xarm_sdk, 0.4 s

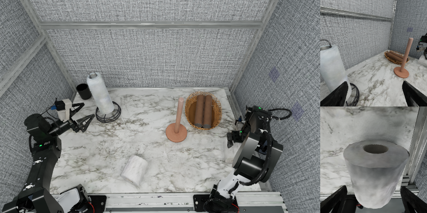R 234 -448 102, -12 2 -99, -12 -99 0, 90. L 318 273 308, 70 -71 -1, -71 -70 2, 90. Camera -120 -50 882, 62 0 -78, -1 -100 0
right.set_servo_cartesian([234.3, -447.7, 101.9, -179.8, 7.2, -6.6])
right.set_gripper_position(842)
left.set_servo_cartesian([317.6, 272.7, 308.2, 110.0, -88.7, 24.4])
left.set_gripper_position(845)

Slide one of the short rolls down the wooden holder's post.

right.set_servo_cartesian([235.0, -450.6, 87.6, -180.1, 6.2, -7.7])
right.set_gripper_position(850)
left.set_servo_cartesian([317.6, 272.7, 308.1, 110.1, -88.7, 24.3])
left.set_gripper_position(850)
